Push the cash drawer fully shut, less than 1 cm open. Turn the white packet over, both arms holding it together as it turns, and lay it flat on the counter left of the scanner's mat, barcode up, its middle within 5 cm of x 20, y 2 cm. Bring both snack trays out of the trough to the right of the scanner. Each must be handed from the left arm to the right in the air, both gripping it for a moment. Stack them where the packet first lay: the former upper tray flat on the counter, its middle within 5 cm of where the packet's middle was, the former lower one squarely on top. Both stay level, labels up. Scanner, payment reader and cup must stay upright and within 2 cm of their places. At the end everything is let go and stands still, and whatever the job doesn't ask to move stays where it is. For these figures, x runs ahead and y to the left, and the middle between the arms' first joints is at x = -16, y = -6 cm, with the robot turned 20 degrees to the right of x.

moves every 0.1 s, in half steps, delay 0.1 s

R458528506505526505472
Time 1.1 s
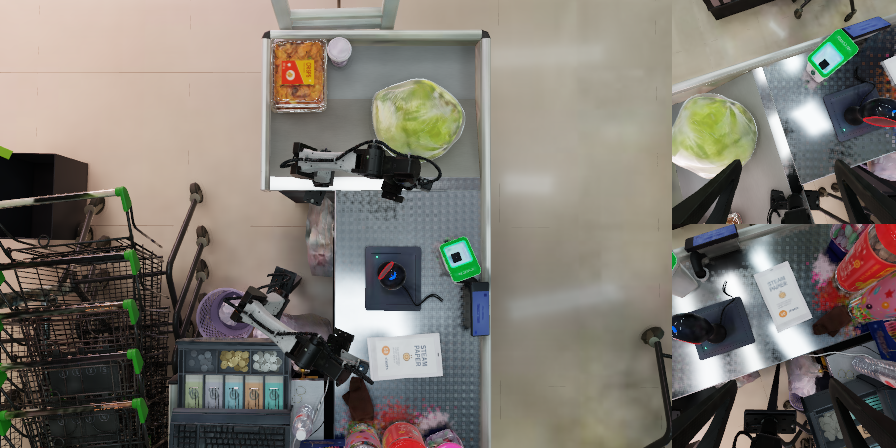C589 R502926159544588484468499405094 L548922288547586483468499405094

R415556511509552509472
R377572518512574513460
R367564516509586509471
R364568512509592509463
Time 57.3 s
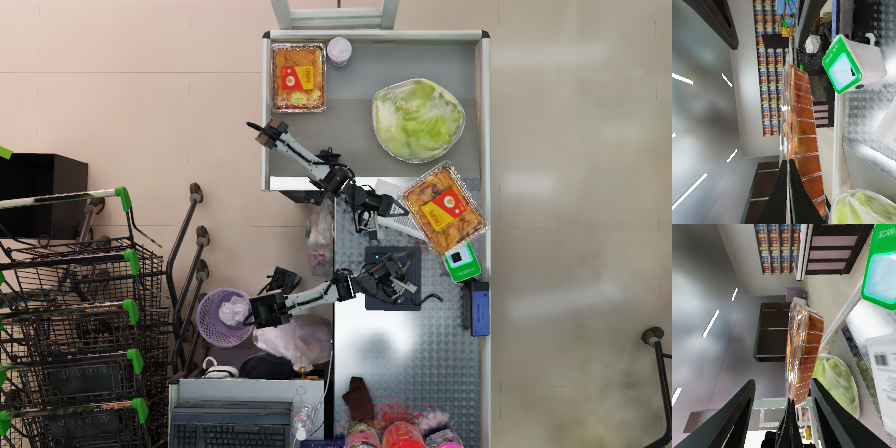C589 R553927237585502552498600500057 L548930265595507469494600504002

R498512500 L497472494492504489498
R498512500 L499474496495502491498
R498510500 L499476496495502491498
R498510500 L500474498493502491498
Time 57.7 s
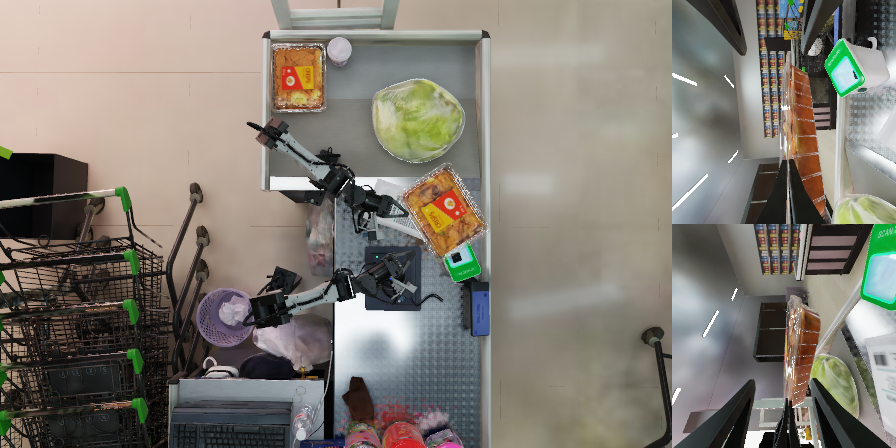C589 R553927237585502552498600500057 L548930265594507467494600504002

R498510500 L500474498493502491498
R498510500 L500474498493502491498
R498510500 L500474498493500491498
R498510500 L500474500493500491498
R498508500 L500474500493500491498
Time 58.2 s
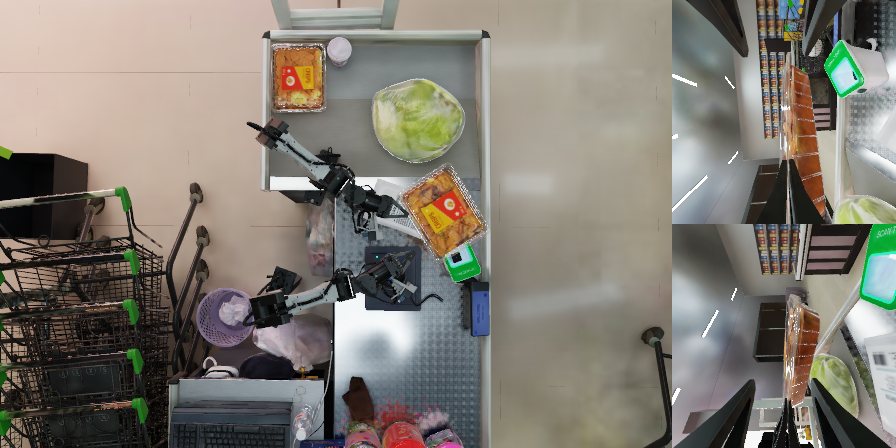C589 R553928237585502553497600500057 L548930264594507467494600504002

R498508500 L500476500493500491498
R498506500 L500474500493500491498
R498506500 L500474500493500491498
R498504500 L500476500493500491498
L500474500493500491498
L500474500493500491498
R515508510 L500474500493500491498
R531512520 L500474500493500491498
R544514528 L500474500493500491498
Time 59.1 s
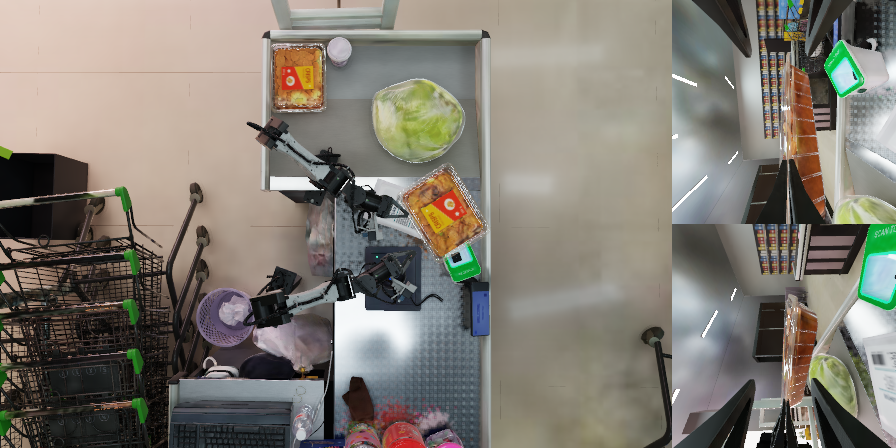C589 R554932237585504553495600500057 L548930264594506467495600504002

R551496532 L500476500495500491498
R547470532503502490500 L500482500495500493498
R543462533502502488500 L500488500
R533464524503504490500 L500494500
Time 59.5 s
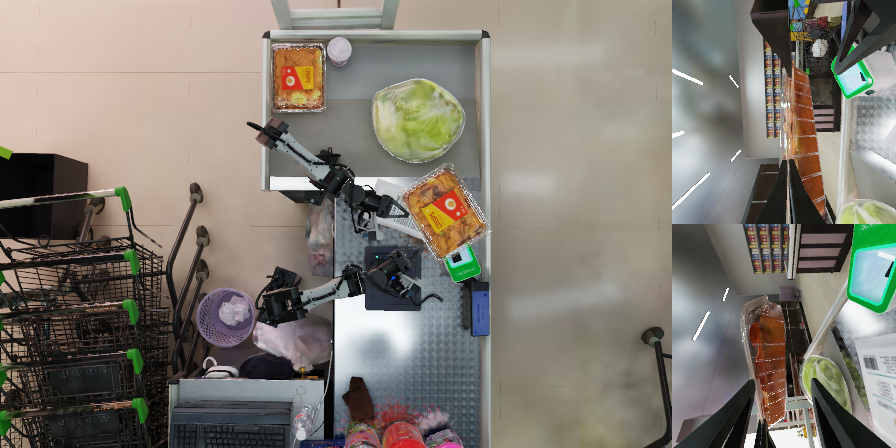C589 R561936241584507554493600499057 L548927264594502467498600501002

R526468517503504490500
R517470510501504492500
R513468508501504492500
R511466507501504492460
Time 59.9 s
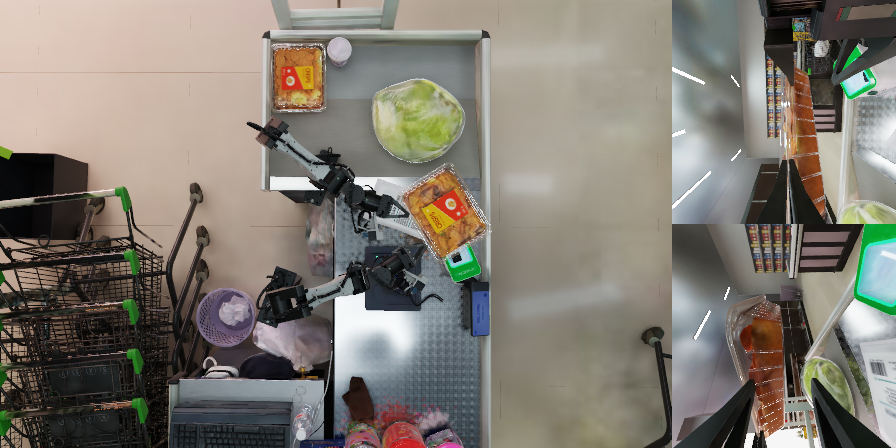C589 R563936243584506554493600499057 L548927264594502467498600501002

R509468507501504492460
R509470507501504492462
R509470507501504492482
R509470507501504492500
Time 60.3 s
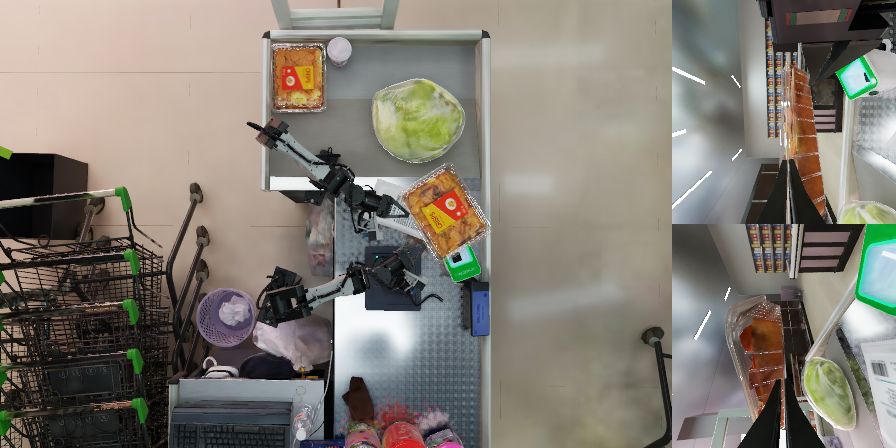C589 R563936243584506554494600499000 L548927264594501467499600501002

R509470507501504492500
R509470507501504492500
R509474505501504494500
R506484503
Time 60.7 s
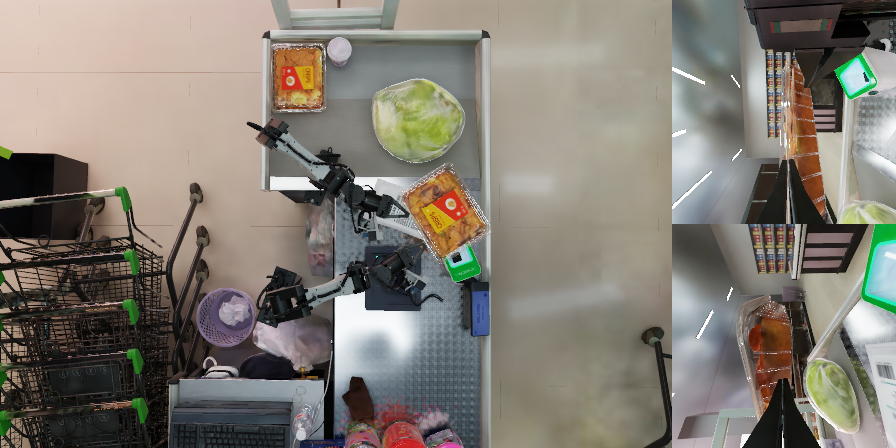C589 R564933244585503553496600500000 L548927264594502467499600501002

R504496499
hold
hold
hold
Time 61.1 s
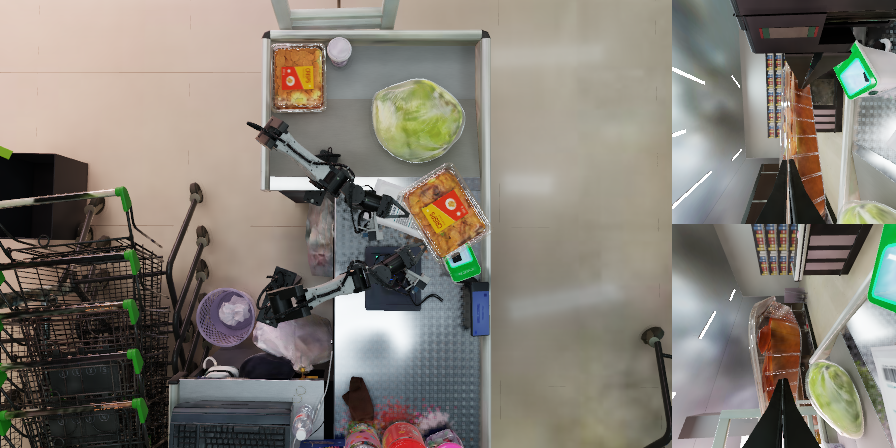C589 R565932243585503552497600500000 L548927264594502467499600501002

hold
R487500494500500500514
R474500485500500500507
R463494477500500500513
R452490472500498500508
R454468476500498498536
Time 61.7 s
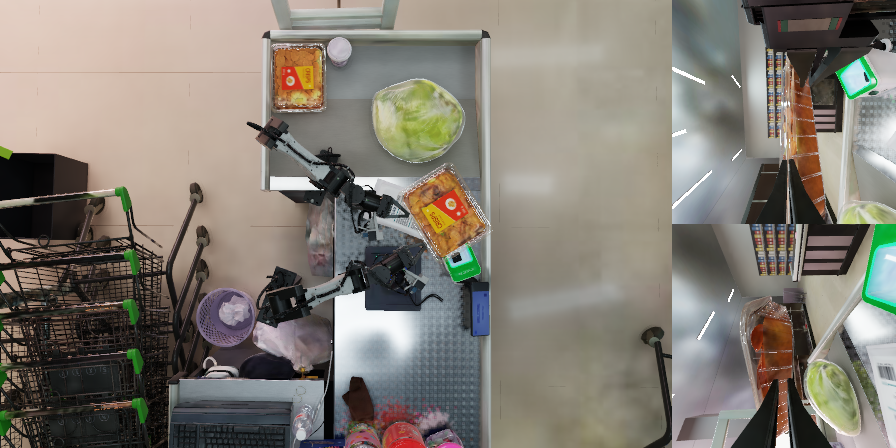C589 R562934243585504552496600500015 L548927264594501467499600501002

R461456479500498498529
R471468482498498502524
R478488485499498506510
R482502486497498508506
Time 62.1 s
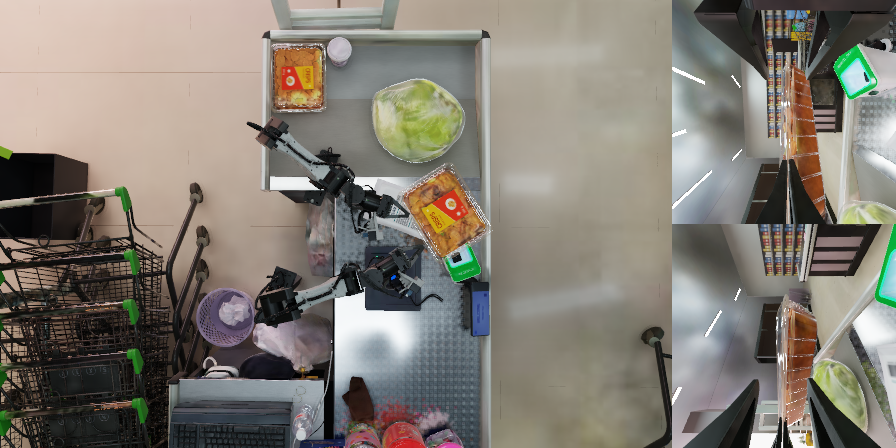C589 R559926241586499551501600501054 L548927264594501467499600501002

R484504488497498508500
R484502488499498506500
R485500490499498506500
R485498490
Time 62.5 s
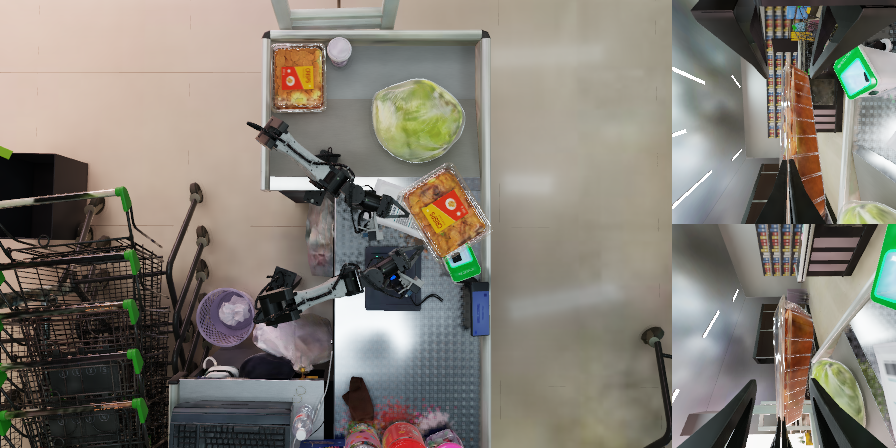C589 R559927241586501551499600500054 L548927264594501467499600501002

R485498490
R485498490
R485498490
R485498492
R489504495
R494514499
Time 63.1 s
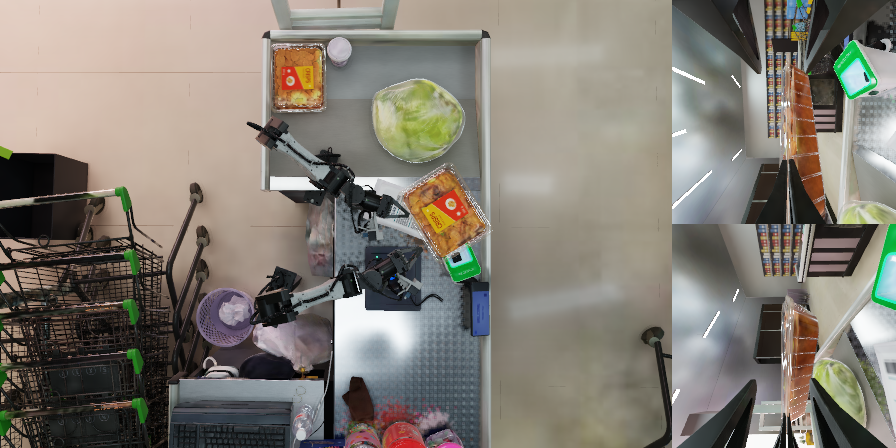C589 R558924240586500551499600500054 L548927264594501467499600501002

R498520500499498506500
R498518500
R498518500
R498516500
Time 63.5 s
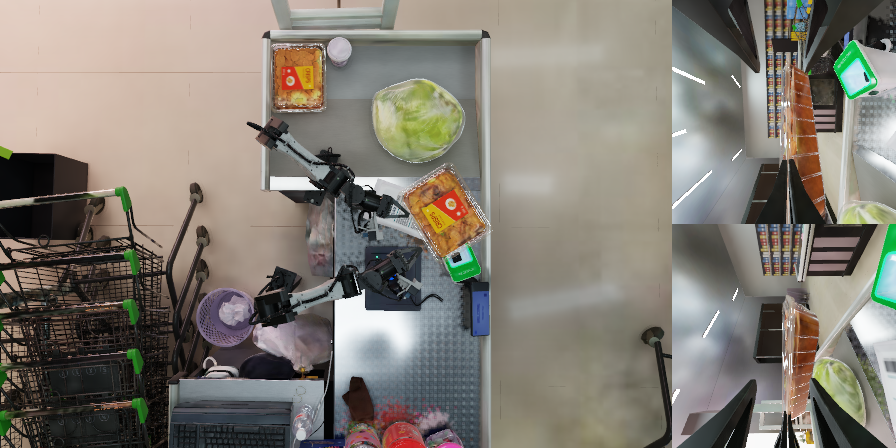C589 R557925240585501552499600500054 L548927264594501467499600501002

R498516500
R498516500
R498516500
R498516500
R498516500
R498514500
R498512500
R500506500
hold
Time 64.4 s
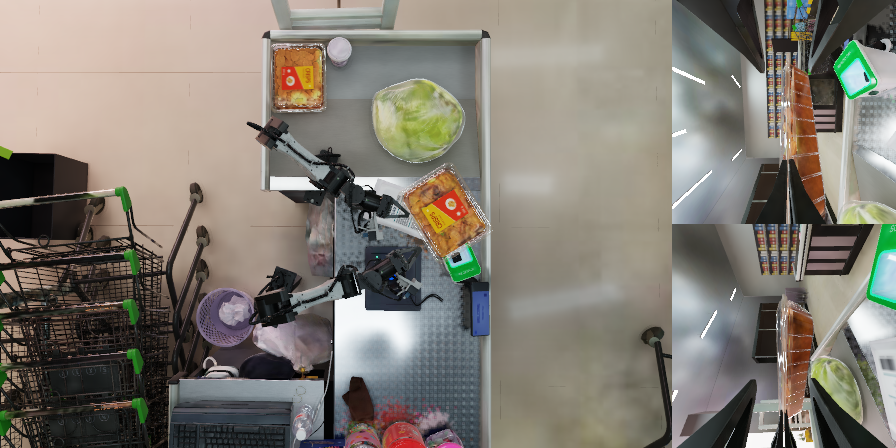C589 R557927240585503552497600500054 L548927264594501467499600501002

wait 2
R515502508
R531502518
R542502525
R550500530
R541498523
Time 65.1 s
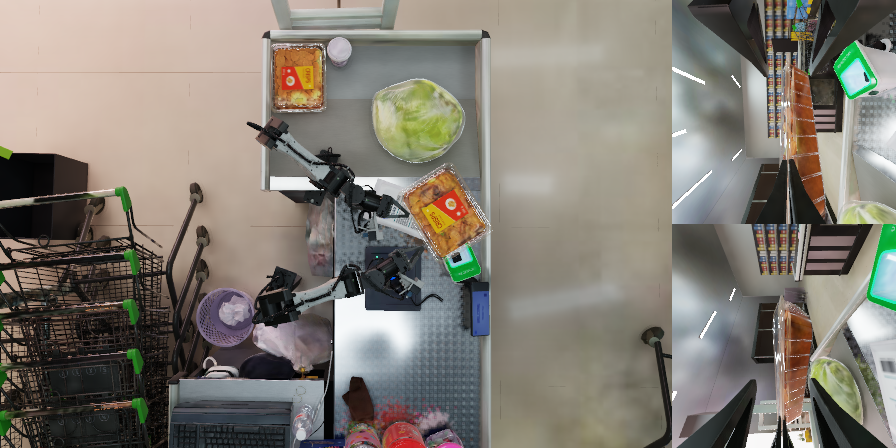C589 R561928241585503552496600500054 L548927264594501467499600501002

R531494522
R521494519
R519494518
R516496514500500498460
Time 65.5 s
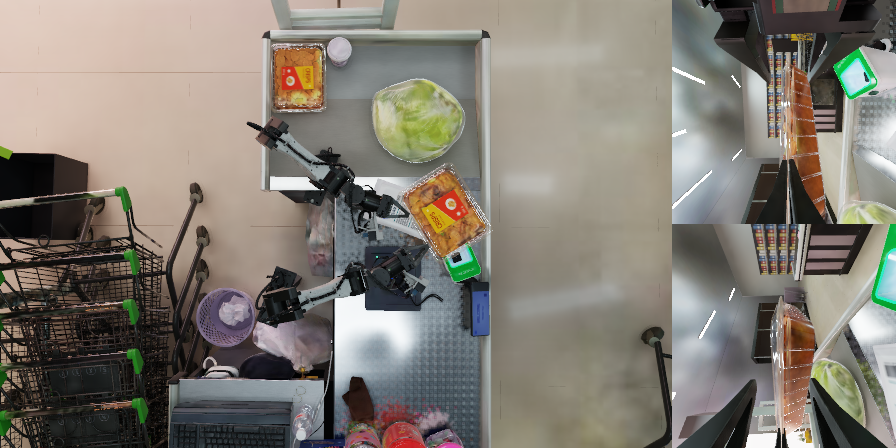C589 R563928242585503552496600500054 L548927264594501467499600501002

R516496512500502498460
R516496512500500498465
R516496514500500498484
R516498512
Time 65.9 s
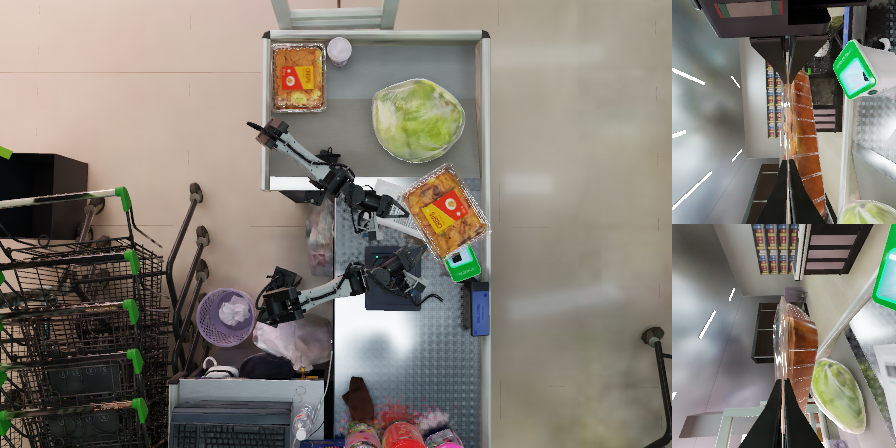C589 R563928242585503552496600500002 L548927264594502467498600501002

R516496512
R516496512
R516496512
R516496512
R516496512
R513496510
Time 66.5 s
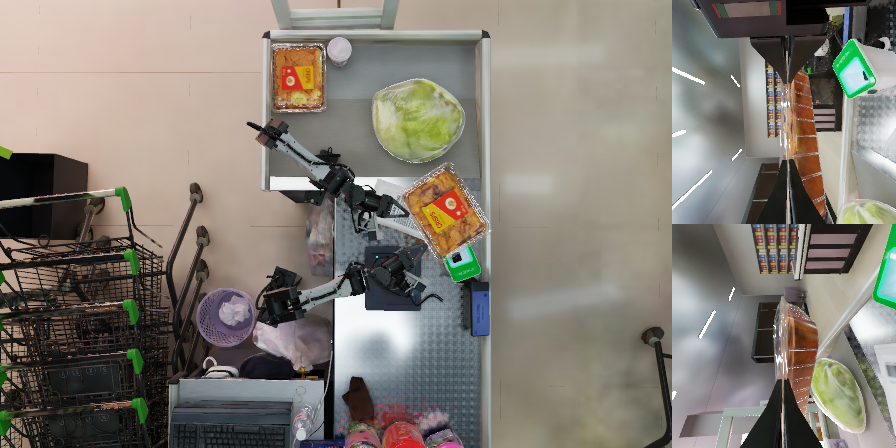C589 R563927243584503554496600500002 L549927265595502468498600501002

R511498507 L497496494
R508498501 L495498493
R506498499 L495498491
R504498497 L494498489500506498498
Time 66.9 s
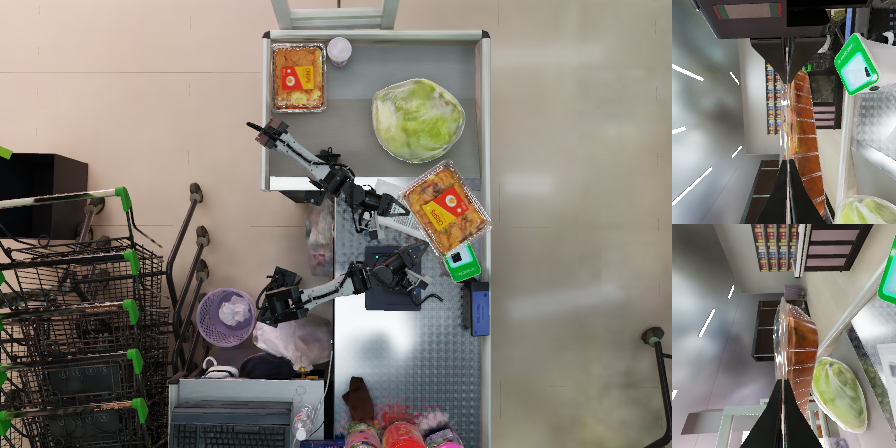C589 R564927244584503554496600500002 L549927266595502470498600501002

R506498497 L494498489500506498498
R506498497 L494498489500506498498
R504498497 L494498489500506500498
R504498497 L494498489500506500498
R506498497 L494498489500506500498
R504498497 L494498489500506500498
R504498497 L494498489500506500498
R504498497 L494498489500506500498
R504498497 L495498491500506500498
R504486497501506496498 L497510490503506504540
R503476496503506492498 L496522488505506507540
R501460496506504487498 L499536496508502511526
R495428495511502476498 L507554509513494518500
R491404495514500470498 L479552537512492517500
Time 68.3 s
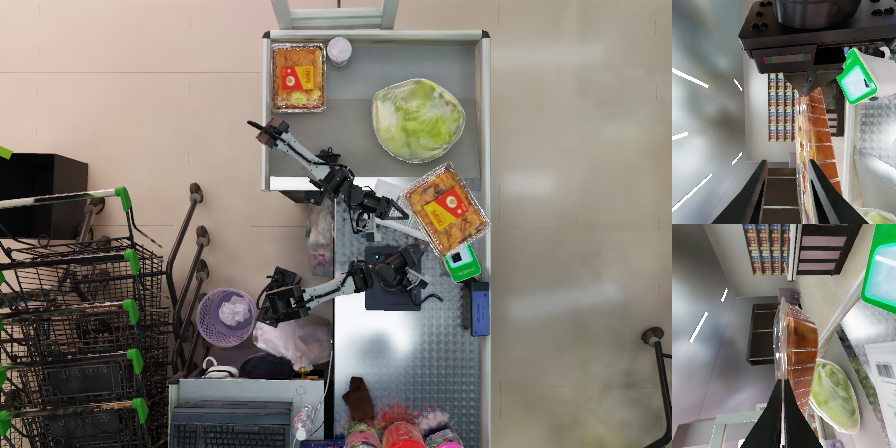C589 R565932244585509552491600497002 L547926262593500463500600500041

R488392498516498466498 L450552561512490517500
R488392455514498466498 L445552600509474523500
R488392411512498466498 L458566623509460535500
R477394370512502466498 L506584638507436552500
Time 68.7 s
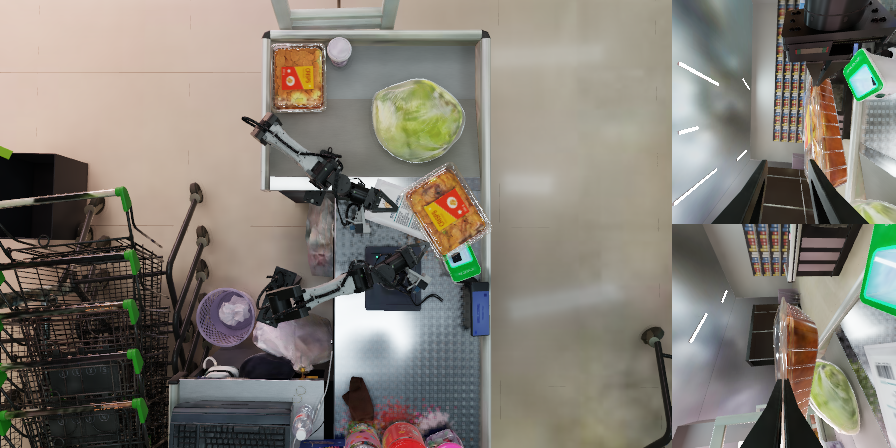C589 R566932241585509552491600497002 L536921271593493464505600495041

R461398346510506466498 L541588654504418562500
R433406346508508467498 L547574667498406561500
R419412360505508465498 L541570670494402557500
R411420361503508465498 L523568670489402554500
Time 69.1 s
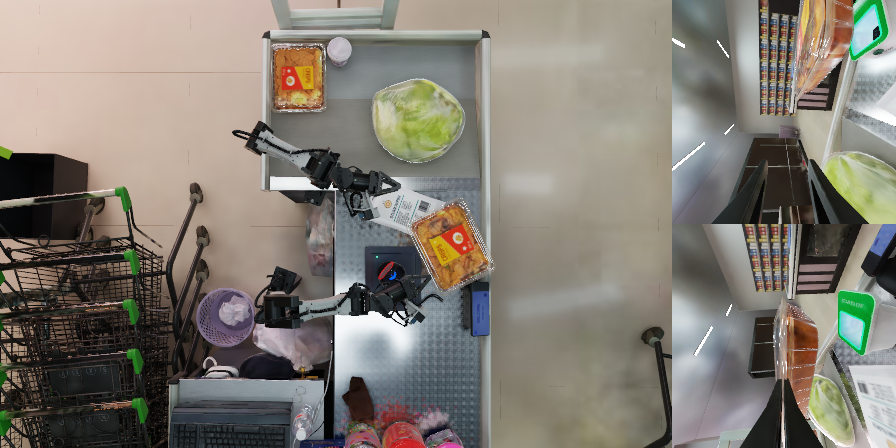C589 R564932211591508540491600500002 L543924290599512497488599491041

R410428357500512468498 L505562675486400548500
R410434355498514468498 L483558678485398542500
R410438357496514468498 L467556678485396538500
R411444365494512471498 L449558674487396536500
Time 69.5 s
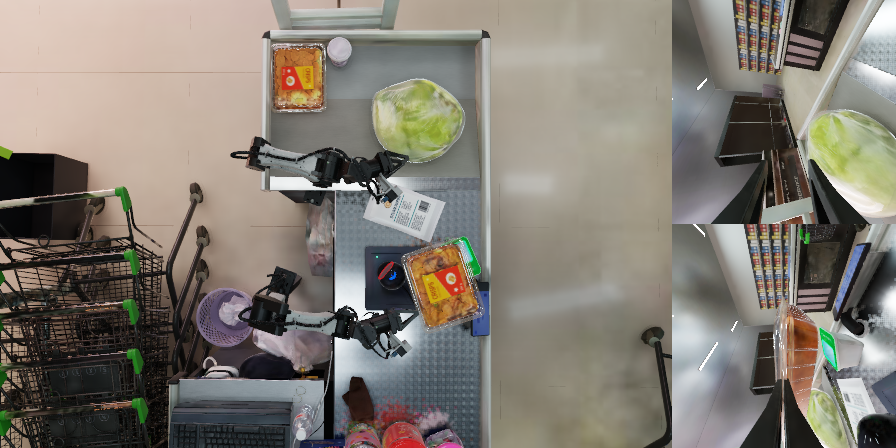C589 R554933182597507525493600502002 L547927312589528535481595474041

R414452368492512473498 L434558672488394534500
R415468378491510475498 L415560665490394532500
R418480386489508475498 L400558661490394530500
R424508401489504477498 L383556651492394527500
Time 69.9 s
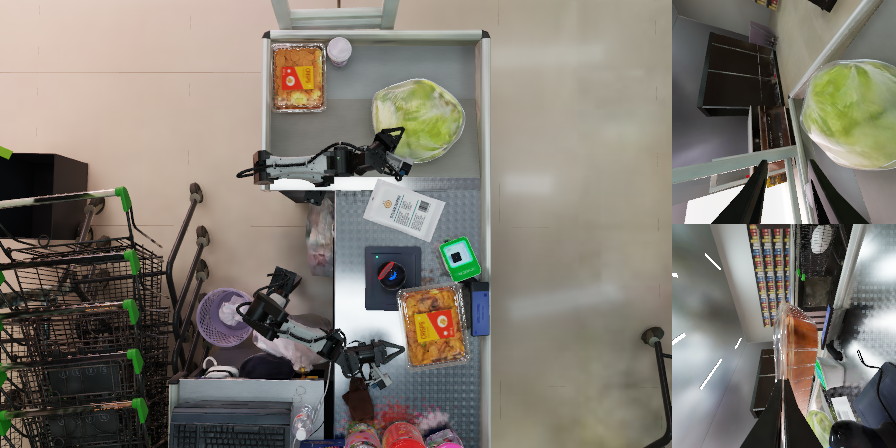C589 R543935155600505509495600503002 L542932335563539567487590459041

R432538410490500483498 L370554644494392527500
R438574430490496489498 L356556630496392527500
R442590443491494491498 L344556620498392529500
R449590462488492489498 L332558605500394528500
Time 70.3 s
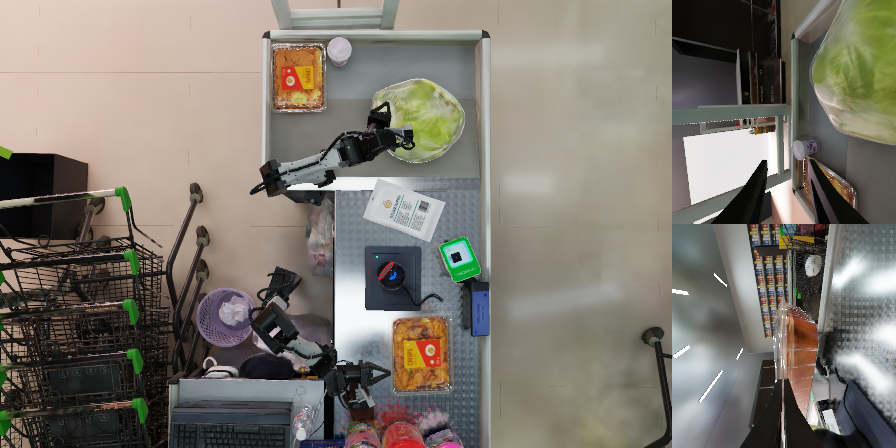C589 R535951136600506501494600507002 L529940356524547585502587451041

R454588476485490490498 L323554592504394528500
R465568497482488488498 L328552573504402530500
R473552510480488489498 L334556558503408534500
R481528521480486489498 L352554540501422534500
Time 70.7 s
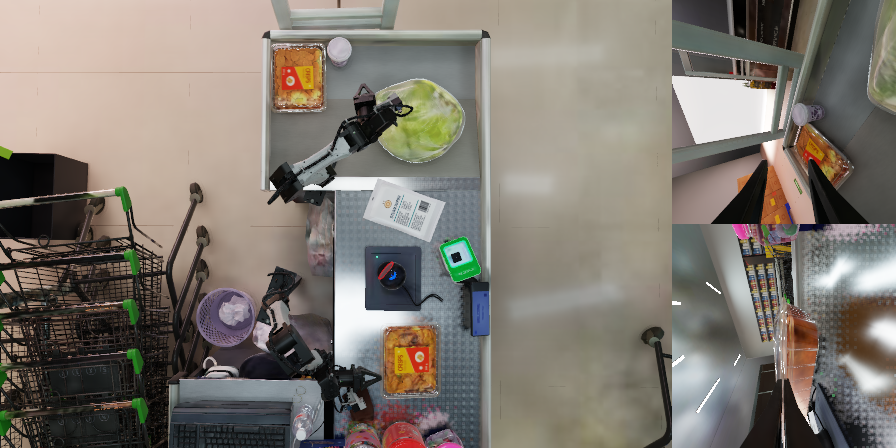C589 R530972129599510500490599510002 L511945370486547587522587456041

R485516524482488488498 L366548526499432534500
R485500522484490488498 L388536511498448533500
R485494520487490490498 L406526503498458531500
R485484520487490490498 L423520494498468531500
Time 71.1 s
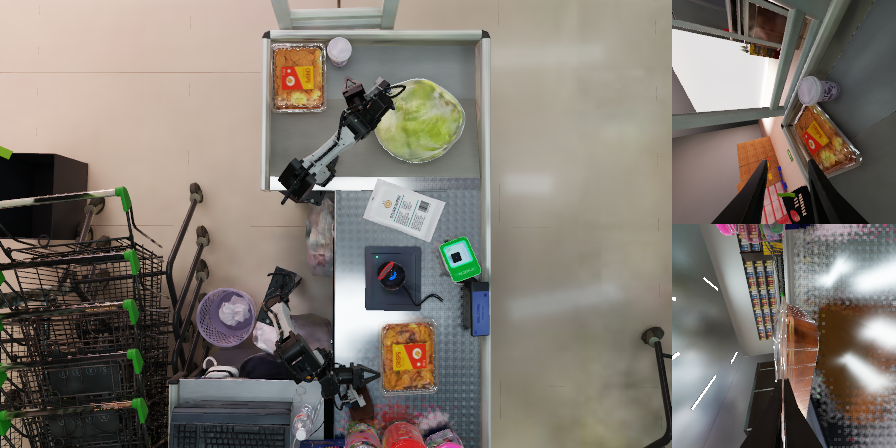C589 R530978130599510501490599506002 L501950376467546582528588462041

R485478520488490489498 L434520491496472529500
R485476520491492491498 L440520488496476529500
R484478518493492491498 L440520488494478529500
R484478518493492491498 L440516488494478529500
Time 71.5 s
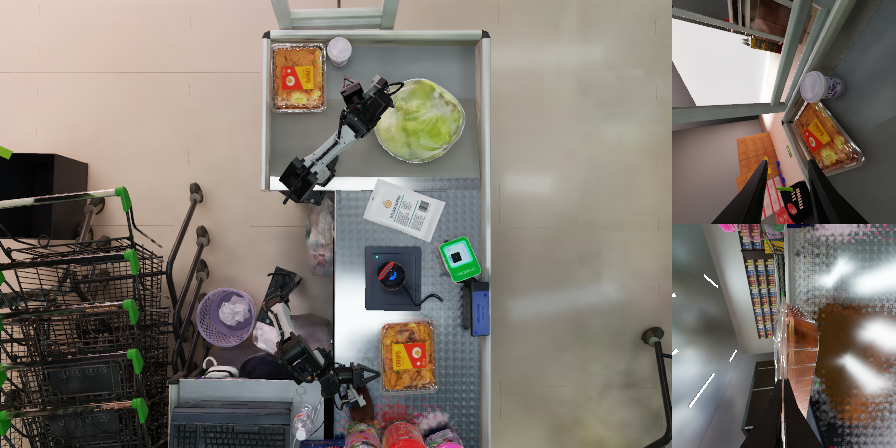C589 R530978130600510502490599505002 L500950376465546582529588463041

R484478518493492491498 L440516488494478529500
R484478518493492491498 L440516488494478529500
R484480518493492491498 L440516488494478529500
R484480518493492493498 L440516488494478529500
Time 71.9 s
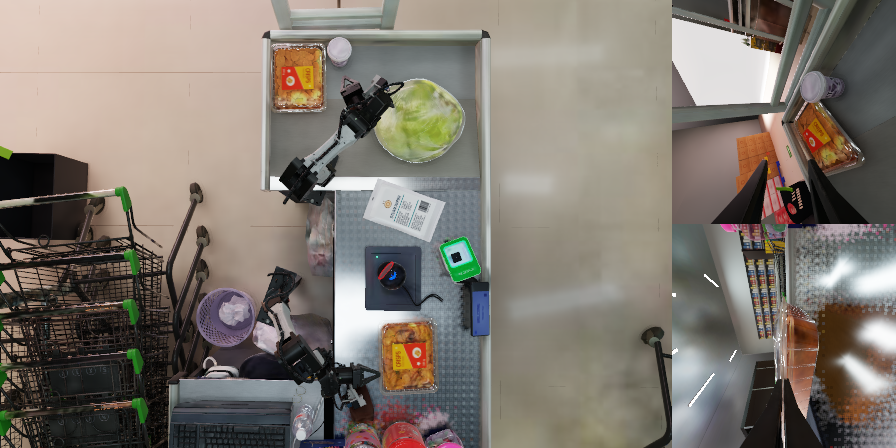C589 R530978130600509502491599504002 L500950376463546581530588464041

R484480518495492493498 L446516485494482529500
R484480518495492493498 L457512483493488525500
R484480518495492493498 L468506484495492521500
R484480518495492493498 L474502487496494517500
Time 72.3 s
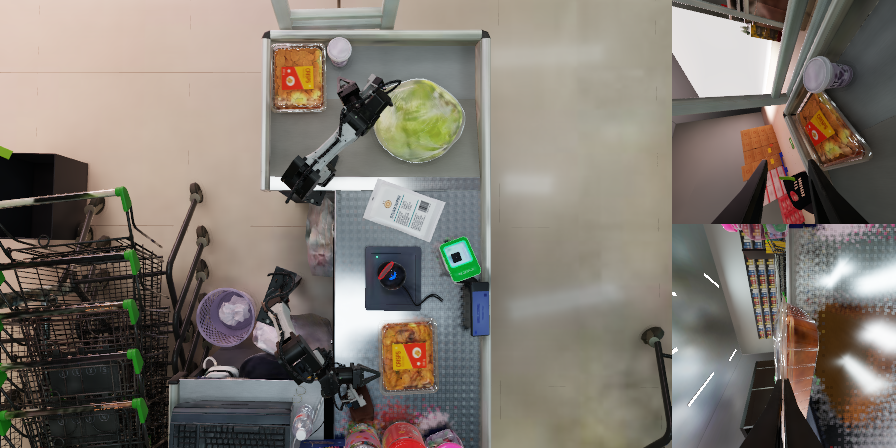C589 R530978130600509502491600504002 L496952376457544579527590465041

R484480518495492493498 L476502487494494517500
R484480518495492493498 L476502489494494517500
R485480520495492493498 L476500489496494515500
R486480518495494493498 L478500489496494515500
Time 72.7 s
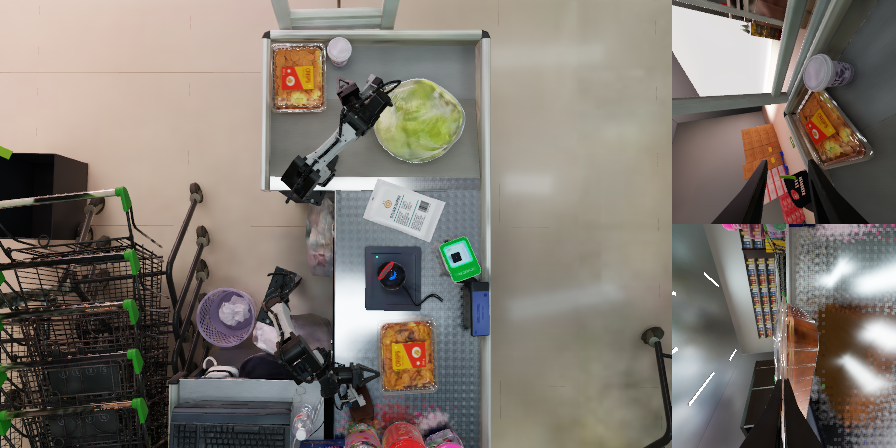C589 R529978131600509503491600504002 L496952376456544578526590464041

R491478511495494493498 L478500489496494515500
R495478507495496493498 L478500489496496515500
R495480505495498495498 L478500489496496515500
R497480504495498495498 L479500491496496515500
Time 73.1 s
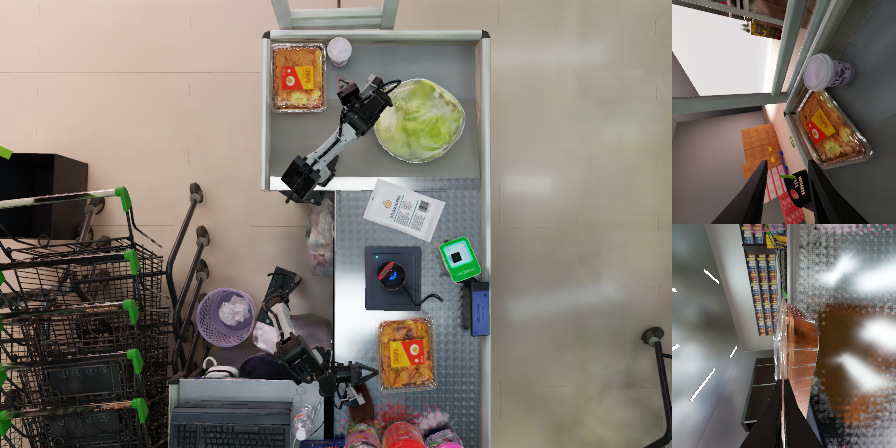C589 R529978132600508504492600503002 L496952376456544578527590465041

R497482504497498494498 L479500491496496515500
R497482504497498494498 L479500491496496515500
R497482504497498494498 L481500490496496515500
R497482504497498494498 L480500489496496515500
R497484504497498494498 L481500490494496515500
R497486504 L483500490496498513500
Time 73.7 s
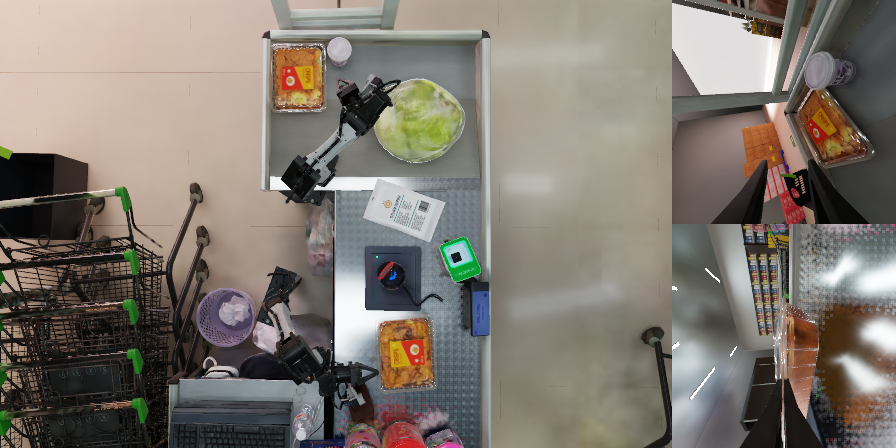C589 R529977132600507505493600502002 L495952376455543578526590465041

R496488503 L485500492496498513500
R496490503 L485500492496498513500
R493500505501500506498 L485500492496498513500
R489512508504500512498 L485500492496498513500
R489518508502500518498 L485500492496498513500
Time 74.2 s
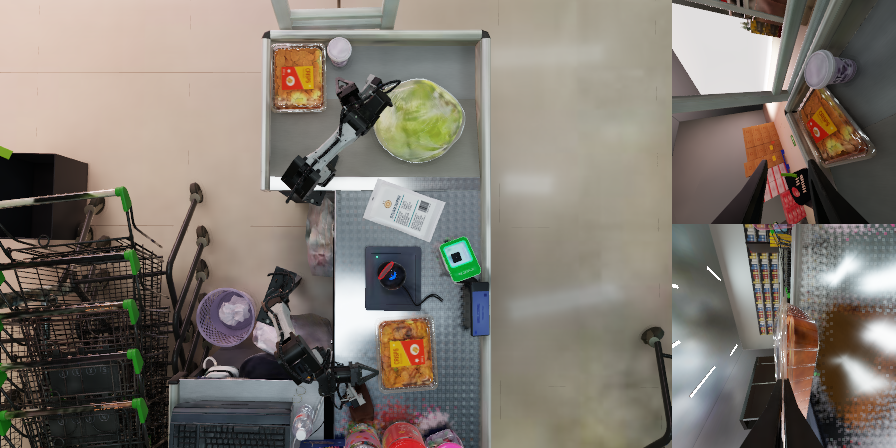C589 R529978132600508505492600501002 L495952376455543578525590465041

R491514505503500520498 L485500492495498511500
R494504503500500514523 L487500494495498511500
R496498501499500510523 L491500495497498508500
R496500499501500506516 L493500495497500506500
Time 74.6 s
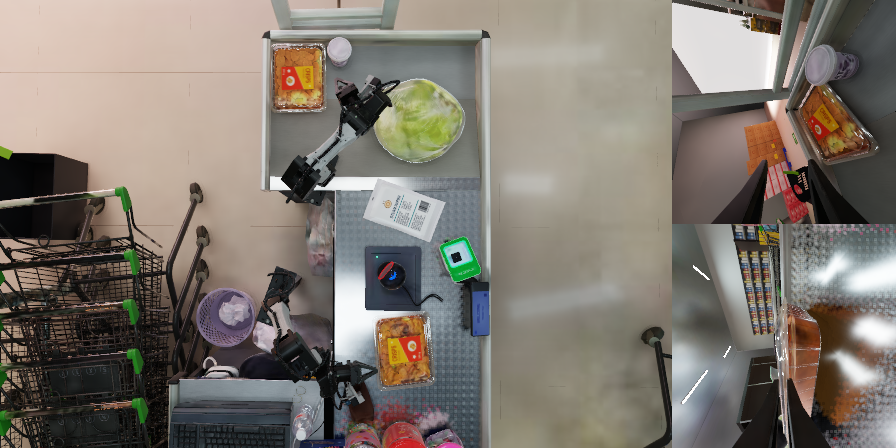C589 R528979133599514506486599501023 L494952375453543577523590464041

R496502499501502506500 L496500497
L496500497
L496500497
R502508498502502514526 L497500496
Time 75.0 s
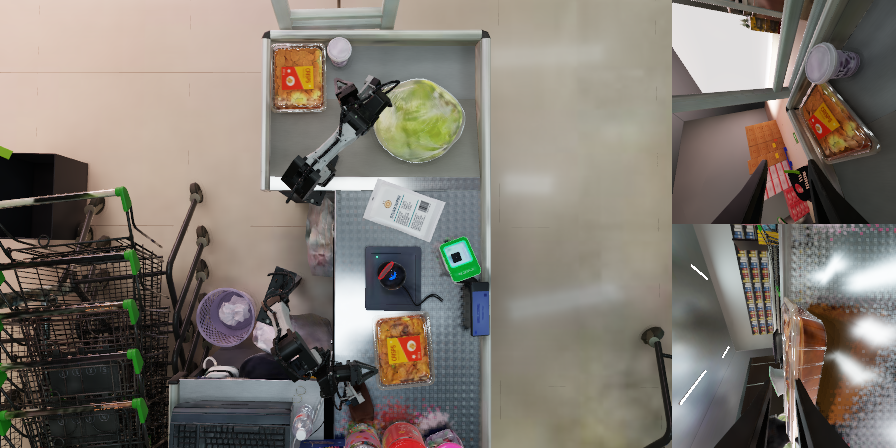C589 R528980133599515506485599501024 L493952375452543577523590464041

R504518499501502524526 L497500496
R508526497500502532521 L498500498
R511532494499502536509
R512538496497502541500
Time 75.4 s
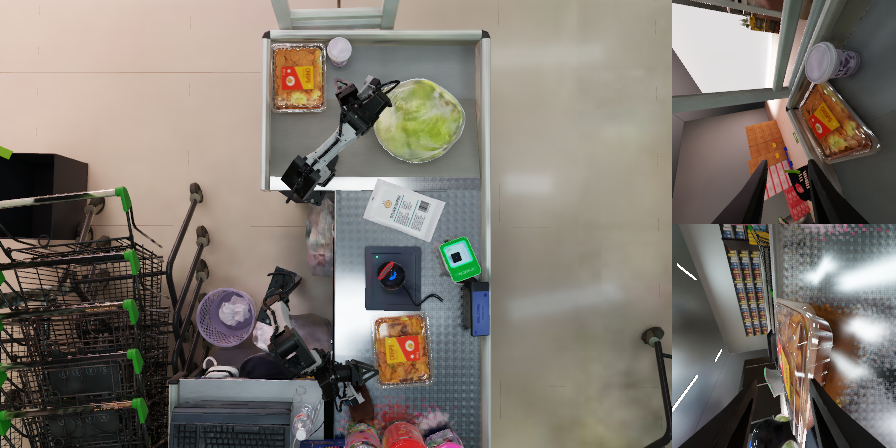C589 R528981132597524505476597500057 L493952375452543577522590464041

R508546503500502544500
R476544513505508538500
R446534519506516529500
R421522527507522521500
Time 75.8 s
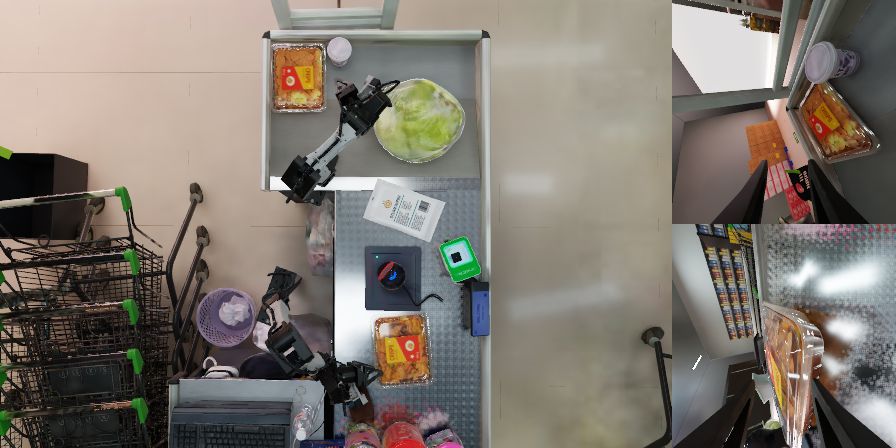C589 R528983133593537503463593498057 L493952375452543577522590463041

R409518530508526517500
R428480522508522513500
R452440520507516509500
R476406519508506503500
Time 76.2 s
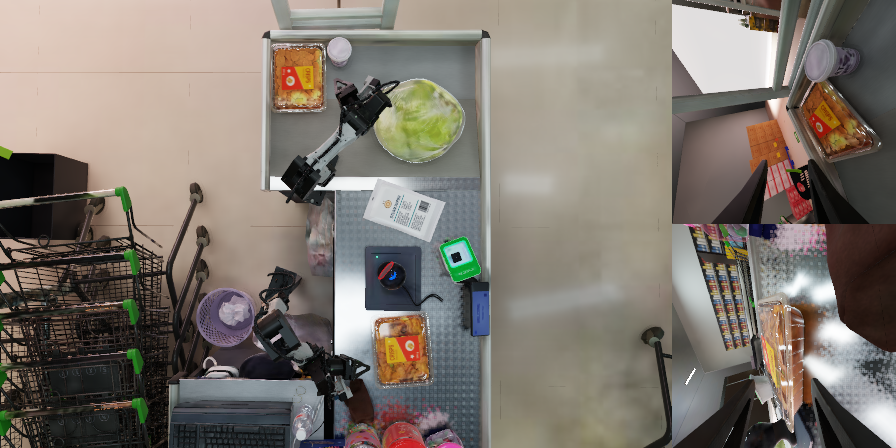C589 R518977136592539494461592500057 L493952375452543577521590463041

R483400522512500502500
R490410519516494500500
R493416521520488495500
R493442525520488497500
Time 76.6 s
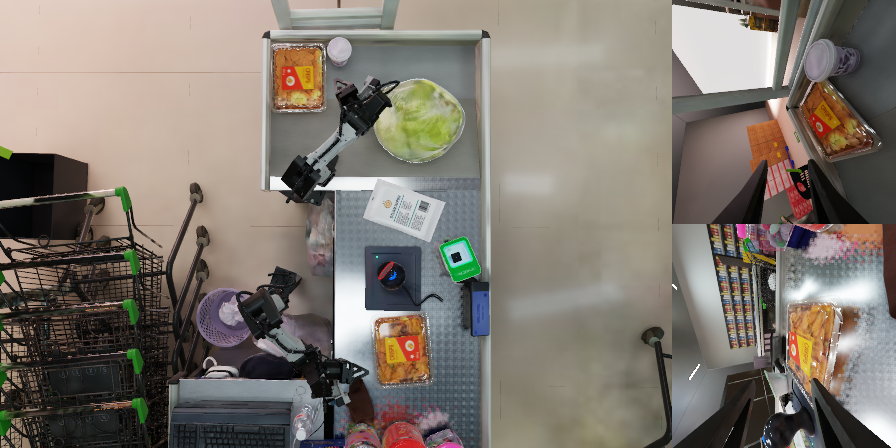C589 R517957137594533493467594496057 L493952375452543576521590463041

R495462525520488499500
R497484521518492502500
R496494515516496502500
R495498511512498502500
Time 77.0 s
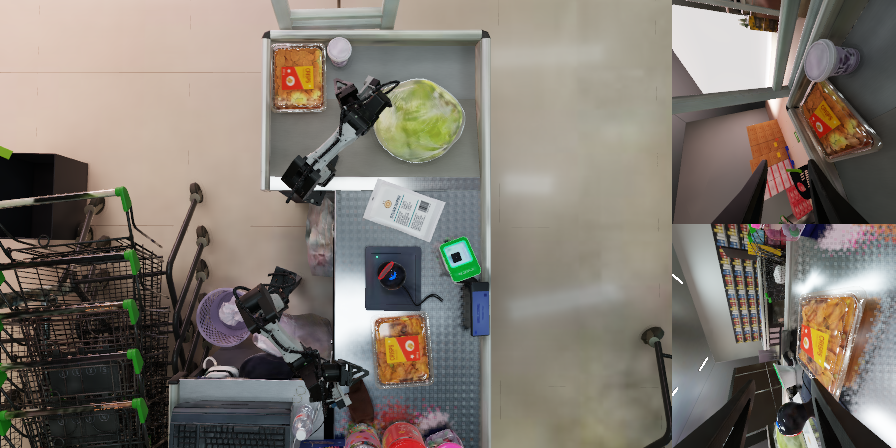C589 R517953139595531499469595498057 L493952375452543576521590463041

R497498508510498503500
R497498508510498503500
R497498506510498503500
R497498506510500503500
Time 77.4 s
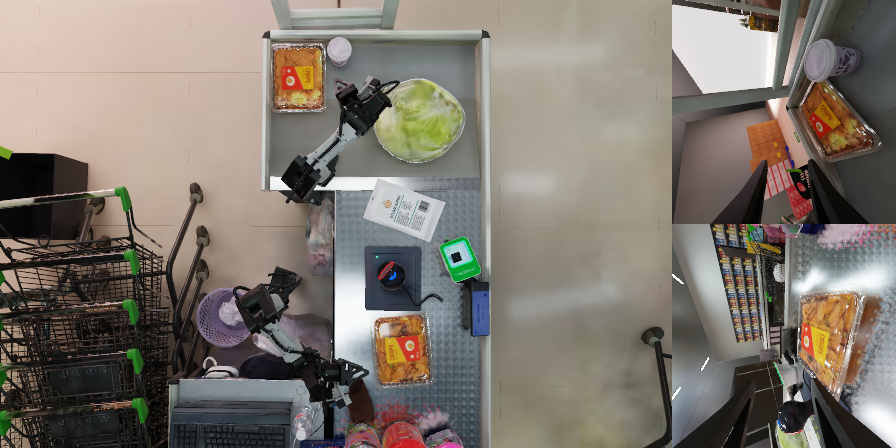C589 R517953139595531499469595499057 L493952375452543576521590463041

R497498506508500503500
R497498504508500503500
R497498504508500503500
R497498504508500503500
R497498506508500503500
R497498506508500503500
R497498504508500503500
R497498504508500503500
R497498504508500503500
R497498504508500503500
R497498504508500503500
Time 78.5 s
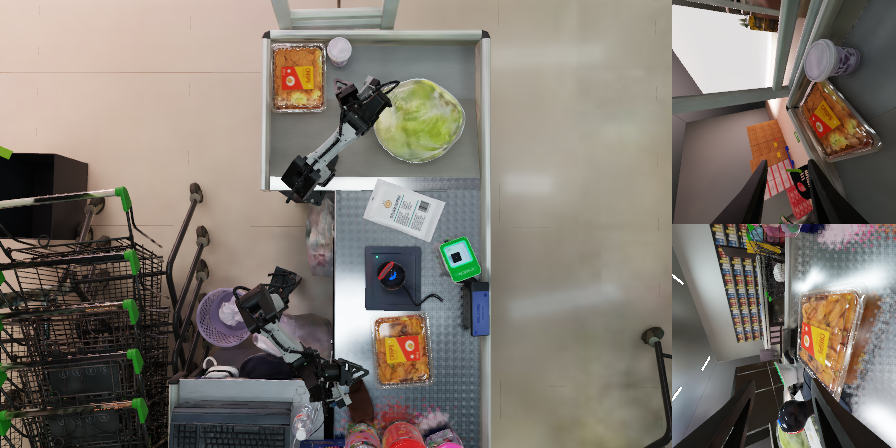C589 R517953140595531500469595500057 L493952375452543576521590463041

R497496504506500503500
R499494504
R498496502
hold
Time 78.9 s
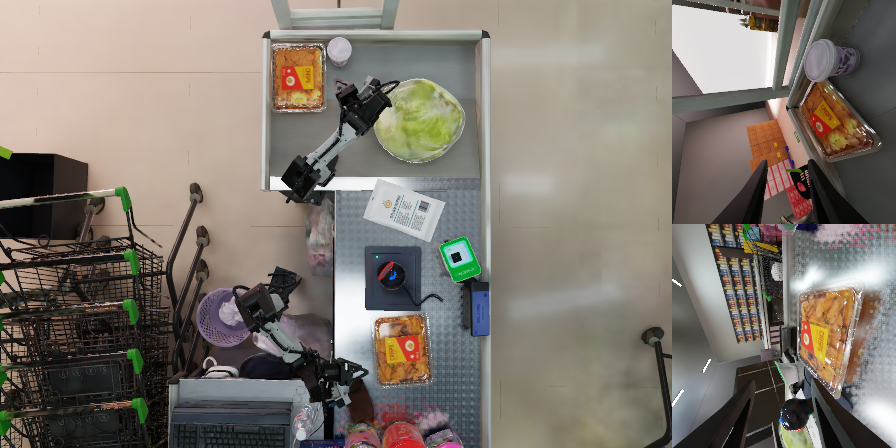C589 R516953140595533500467595502057 L493952375452543576521590463041

hold
hold
hold
L493542505502496500500
